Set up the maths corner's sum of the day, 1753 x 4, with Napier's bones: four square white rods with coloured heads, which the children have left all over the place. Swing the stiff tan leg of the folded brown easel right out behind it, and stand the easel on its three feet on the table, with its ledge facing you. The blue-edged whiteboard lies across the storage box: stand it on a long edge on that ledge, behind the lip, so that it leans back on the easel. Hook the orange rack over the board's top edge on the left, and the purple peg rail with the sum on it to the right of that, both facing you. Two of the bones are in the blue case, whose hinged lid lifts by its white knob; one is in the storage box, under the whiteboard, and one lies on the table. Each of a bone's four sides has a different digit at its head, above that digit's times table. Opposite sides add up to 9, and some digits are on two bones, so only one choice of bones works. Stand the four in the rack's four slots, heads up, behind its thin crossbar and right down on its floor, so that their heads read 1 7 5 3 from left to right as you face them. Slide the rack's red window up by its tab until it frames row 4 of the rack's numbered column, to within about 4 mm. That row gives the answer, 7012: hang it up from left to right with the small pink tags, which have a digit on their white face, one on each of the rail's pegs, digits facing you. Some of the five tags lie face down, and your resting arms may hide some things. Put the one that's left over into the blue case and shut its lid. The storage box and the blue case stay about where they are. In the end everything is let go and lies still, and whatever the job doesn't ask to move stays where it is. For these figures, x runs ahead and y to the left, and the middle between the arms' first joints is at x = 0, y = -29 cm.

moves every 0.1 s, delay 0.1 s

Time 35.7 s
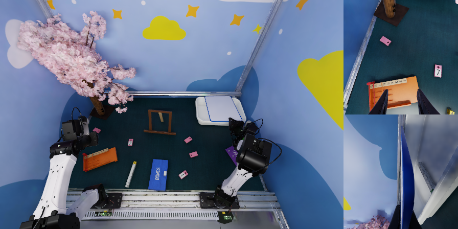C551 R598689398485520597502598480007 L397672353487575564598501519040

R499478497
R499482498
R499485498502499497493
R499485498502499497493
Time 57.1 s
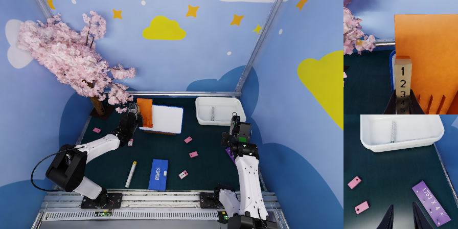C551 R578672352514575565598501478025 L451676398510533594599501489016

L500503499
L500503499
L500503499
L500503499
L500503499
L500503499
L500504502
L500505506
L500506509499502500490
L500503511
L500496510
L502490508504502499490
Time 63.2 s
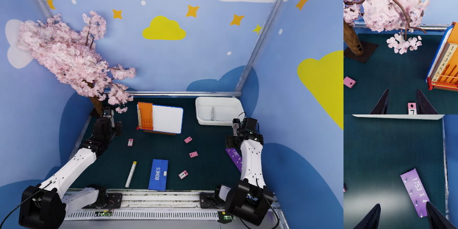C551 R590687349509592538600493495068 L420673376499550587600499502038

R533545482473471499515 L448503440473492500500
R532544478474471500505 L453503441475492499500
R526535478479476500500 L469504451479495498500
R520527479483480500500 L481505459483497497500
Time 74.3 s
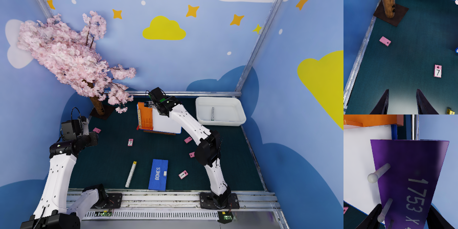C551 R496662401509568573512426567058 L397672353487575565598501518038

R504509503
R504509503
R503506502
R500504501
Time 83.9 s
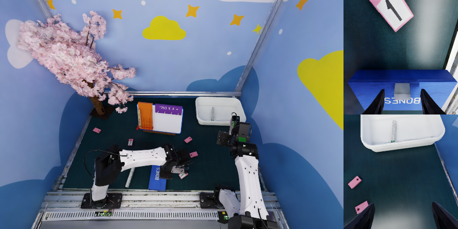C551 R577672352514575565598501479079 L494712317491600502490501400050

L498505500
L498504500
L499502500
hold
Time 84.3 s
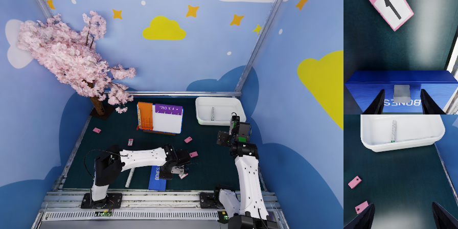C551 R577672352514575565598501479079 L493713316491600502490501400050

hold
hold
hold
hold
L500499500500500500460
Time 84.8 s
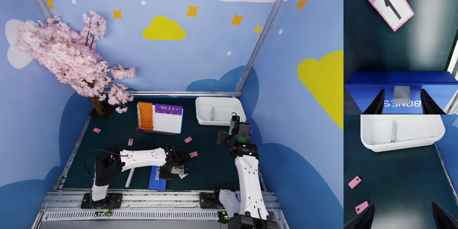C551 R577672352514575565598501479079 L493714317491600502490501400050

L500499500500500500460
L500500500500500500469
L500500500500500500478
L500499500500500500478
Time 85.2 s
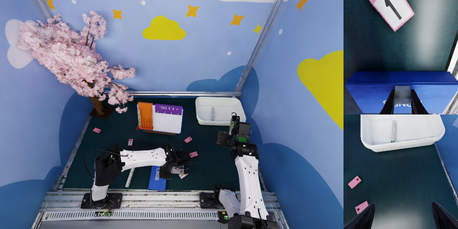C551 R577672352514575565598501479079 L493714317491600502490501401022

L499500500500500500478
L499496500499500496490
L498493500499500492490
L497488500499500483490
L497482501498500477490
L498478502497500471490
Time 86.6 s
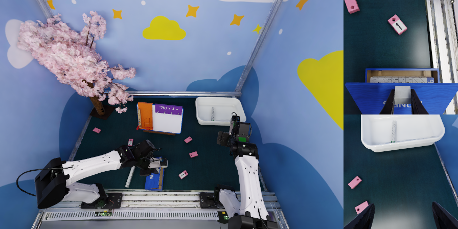C551 R577672352514575565598501479079 L483701317555583497493501400022

L494484500498503466490
L493486500498504467490
L491488499498504467490
L491490498498505470490
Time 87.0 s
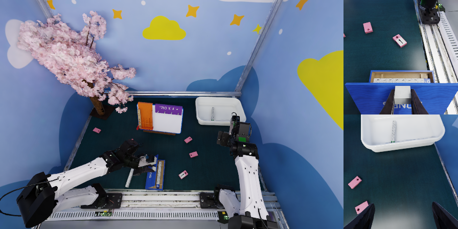C551 R577672352514575565598501479079 L478698319580560497495501400022

L489492497499505472490
L493493496499504479490
L495494496500504484490
L499495497500503490490
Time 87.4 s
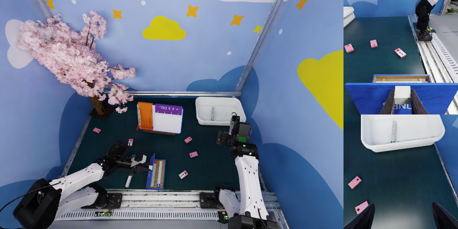C551 R577672352514575565598501479079 L474696319593537495494501400022

L501496497500503494490
L501496496500502496490
L501498497
L500498497
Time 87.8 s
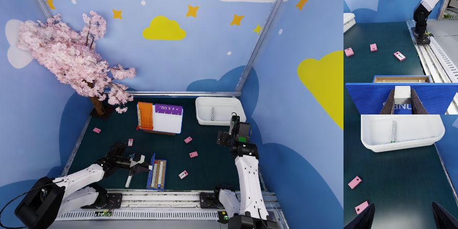C551 R577672352514575565598501479079 L474696319594533494493501400022

L500499497
L500499498
L500499498
L500499498
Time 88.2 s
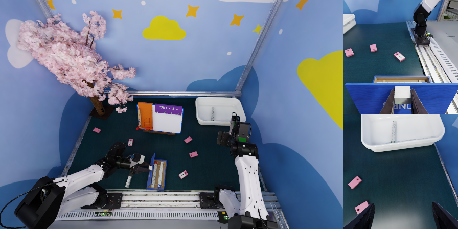C551 R577672352514575565598501479079 L474695319595532494493501400022

L500499498
L500499498
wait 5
L500499499500501500514
L500499499500501500514
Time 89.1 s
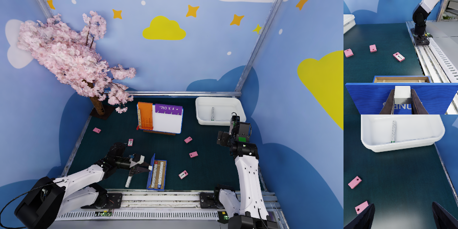C551 R577672352514575565598501479079 L474695318595531493493501400022

L501499500500501500512
L501498503
L501498505
L501498505
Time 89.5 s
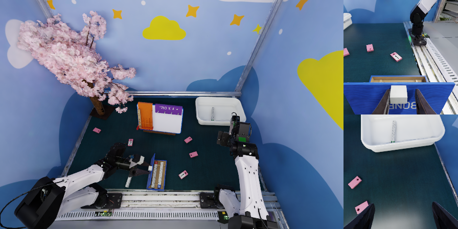C551 R577672352514575565598501479079 L473696317595531491491498400035

L494495505503499500500
L487493506503498500500
L479490507502498500500
L476489505500498500500
R490502500499495500500 L476490507496494502500
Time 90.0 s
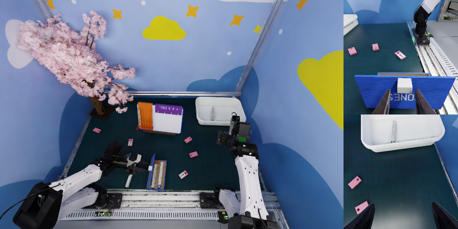C551 R577672352514575565598501479079 L469694320595531496495501400035

R480504499498491500500 L476491508492489503500
R462507495497482499500 L473489513489481505500
R447510491496474499500 L469488519487475507500
R437514485495468499492 L465489524486470508500
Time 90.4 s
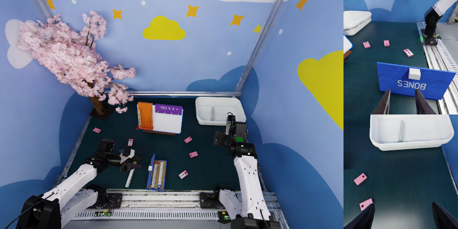C551 R570672352507574566599500489079 L461690325594533508510497401035

R433521480493466498492 L462492525484467510500
R432526476492464497487 L460495524483465510500
R434528473492464497492 L458496523483464510500
R437526472492464497488 L456496522483463510500
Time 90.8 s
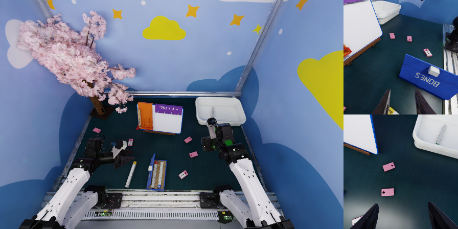C551 R548674348484576563596498527066 L450684333584542534541490409035

R438525472493464497492 L453496522484462510500
R437526471494463497488 L451495521485462510500
R437526470494463497491 L448495521486461510500
R436526469495462497487 L446493520487461510500
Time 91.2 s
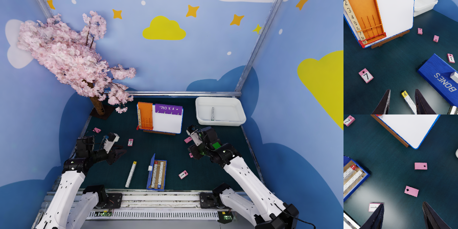C551 R527678340463579549579498562050 L437681340564554555571486431035

R435525468496462498491 L443491519488460510500
R435525465498462499492 L441491519489459510500
R435524462498462501500 L439491518489459510500
R438524462499464502500 L437490517490459510500
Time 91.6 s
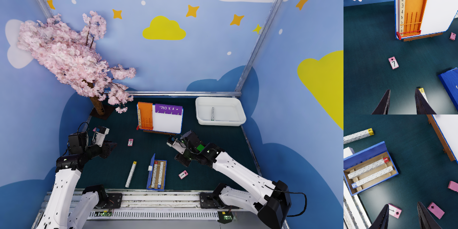C551 R507685330450582528548499588037 L423677346536565567592488462035

R443524462499466502500 L435488516491458510500
R455522470499473503500 L440488512492462509500
R464519476500480503500 L445489509494466509500
R471520487500488503500 L457491505496473507500
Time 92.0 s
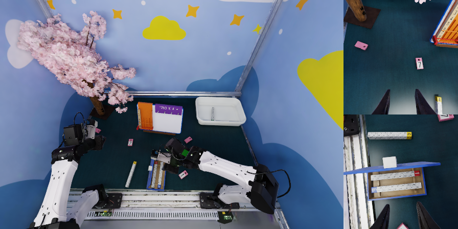C551 R490692320444582510518501598036 L407673352506573568600495497035

R474526491499492502500 L467493502498479506500
R475522495499496500500 L478494500499486504500
R476516496498497500500 L484493500500490504500
R470506496 L488494501501493503500
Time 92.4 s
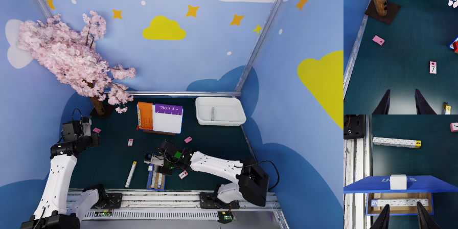C551 R482697319442581506510500599036 L400673353493576565599498513035

R461496500 L491495501501494503500
R457497501 L492495501501495502500
R459504501 L492495502501496502500
R470511500 L494495502501497502500
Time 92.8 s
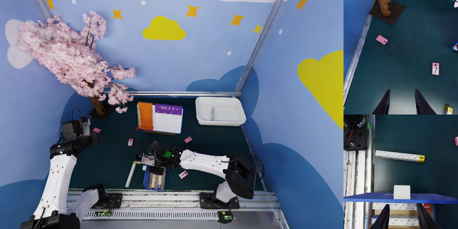C551 R470696319441581505508500600036 L398673353490576564599500516035

R477514500 L496497502
R487511499 L497498501
R493508498 L499499501
R497506498
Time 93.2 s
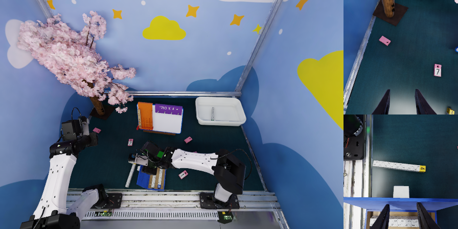C551 R463698320441581505509501600036 L397672353487576564598501518035

R498506497
R498506497
R498506497
R499506497
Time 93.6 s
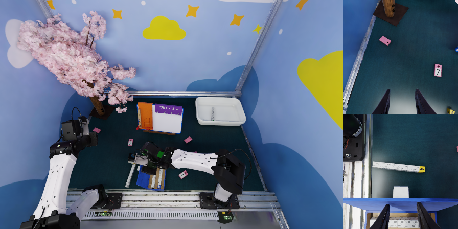C551 R463698320441580505509501600036 L397672353487576564598501518035

R500505498
R500503499
hold
hold
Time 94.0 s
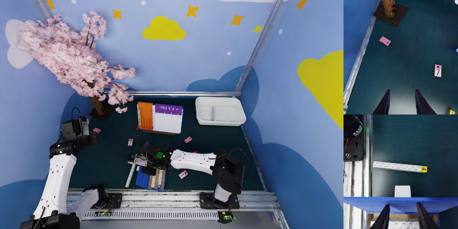C551 R462699319441581504509501600036 L397672353487575565598501518035

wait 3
R509492499 L511504501497502497500
R517483499501500499500 L522507502494503494500
R523476498 L544512500487506489500
R527469497 L559517496481508486500
R527477490498498499500 L572520489475509487500
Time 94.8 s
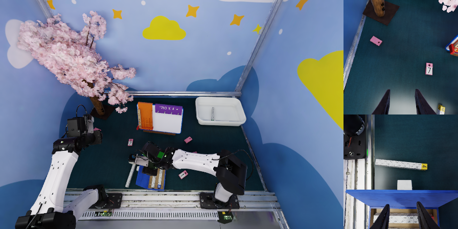C551 R465696318442581504509501600036 L406672356496579562599496511035

R528489485495497497500 L577520483471509489500
R535499475491495494500 L579516477471510493496
R543505466488494493500 L576513475471510496500
R559506459484495492500 L574515472472509500495
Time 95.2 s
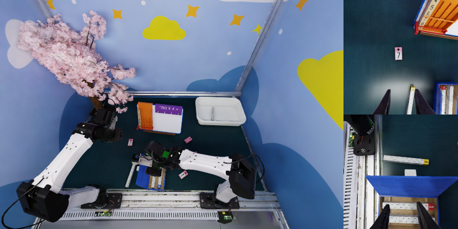C551 R471691314442582501508505600036 L434676355513591540599488495032

R570504455481496492500 L572517470473509502500
R574502466481502493500 L570524467474507505495
R573502478483507494500 L566528466474506507500
R566504497487516496500 L555538465474501510500
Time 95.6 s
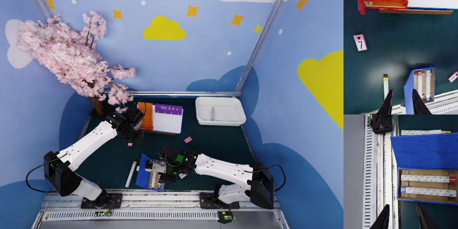C551 R490691304446584489507518598036 L462680350516597516598487482026

R561505509491521497500 L544544466475496513500
R555503525495527497500 L525551467478492514500
R551501535499531498500 L513553469481490514500
R548499541502533498500 L501544475486491511500
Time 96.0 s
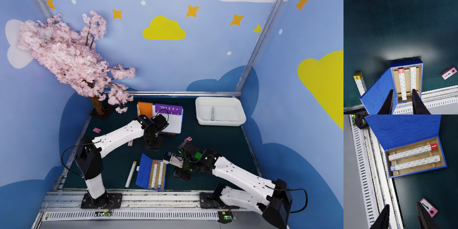C551 R507690311444583499532522592036 L480695343507600497598492483026

R549499543504534497500 L495537480490493509500
R550496544505535496500 L491524485493495507500
R552495544505535495500 L491514488494497505500
R555492542506535495500 L491509488495498505500
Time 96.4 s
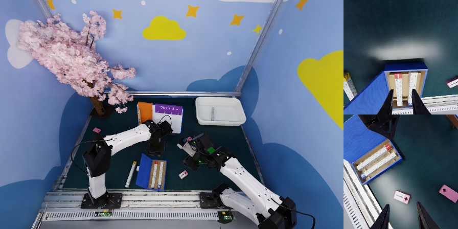C551 R521688327449583525564517575036 L481703340503600491599496490026

R557486542507536496500 L490509487494499505500
R560479539509536496500 L488509487494499506500
R562476538510536496500 L488509486494500506500
R566475533510536496500 L489507488495500506500
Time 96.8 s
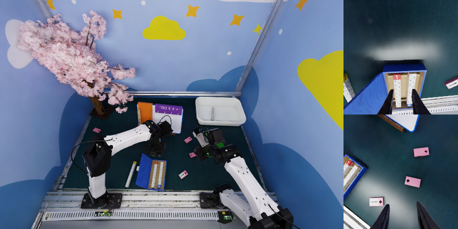C551 R539685341467583546589510545036 L481704340504600491599495491026

R568474529510537496500 L491505490496500505500
R569474522509536496500 L494502494497500503500
R569473518509535496500 L496501496
R560477511507530496500 L498500499
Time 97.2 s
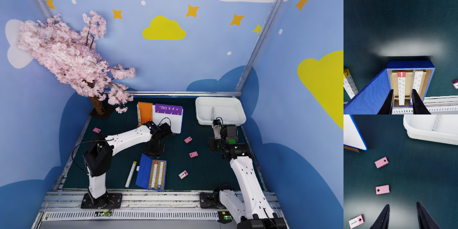C551 R560678350491579561600504509036 L479706337500599487600499491026

R550481506506525497500
R534486502505517498500
R524489501504513498500
R514491501503507498500
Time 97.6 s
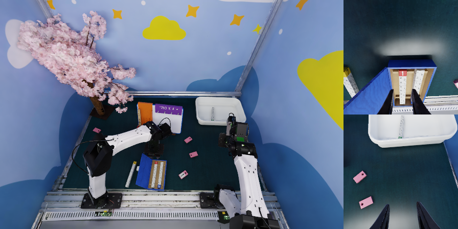C551 R574674352509576564599502484036 L479706337499599487600500491026

R509492501503505499500
R507492500503503499500
R506493500503503499500
R506493500503502499500
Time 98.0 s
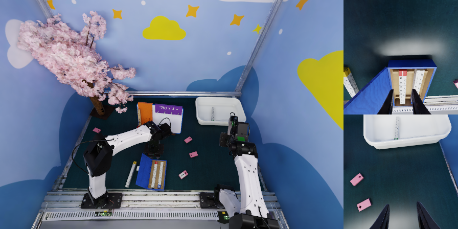C551 R575674352511576564598502481036 L479706337499599487600500491026

R506493500502502499500
R504493500502502499500
R502494500
R501497499
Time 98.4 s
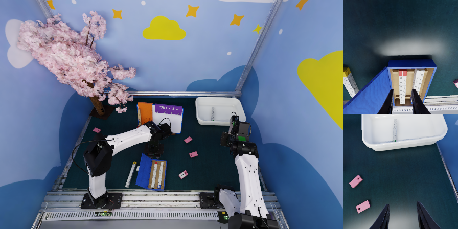C551 R577672352513575565598501479036 L479706337499599487600500491026

hold
hold
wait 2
L501507499
L501513497
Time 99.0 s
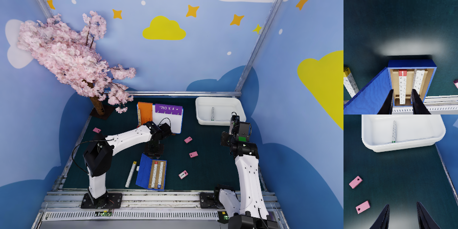C551 R577672352513575565598501479036 L479706337499599487600500491026

L501517497
L503517498
L505511500
L505505501
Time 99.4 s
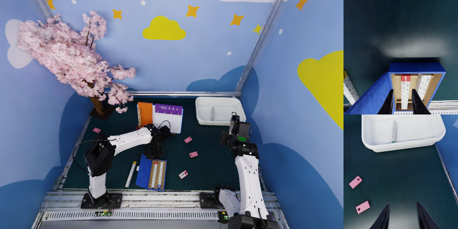C551 R577672352513575565598501479036 L478710336498599485600501490026

L504501502
L504500501
L503500500
L502500500
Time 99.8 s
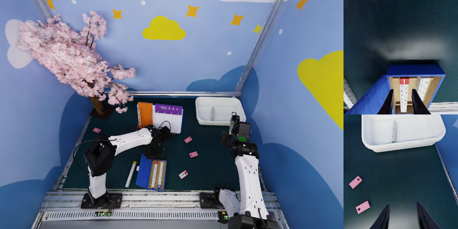C551 R577672352513575565598501479036 L478711336499599486600500490026

hold
hold
hold
hold
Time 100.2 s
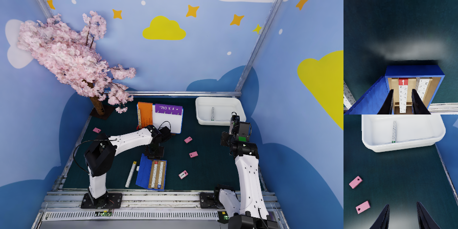C551 R577672352513575565598501479036 L479712336499599486600500491026

L501506499
L501514498
L501517498
L502516499
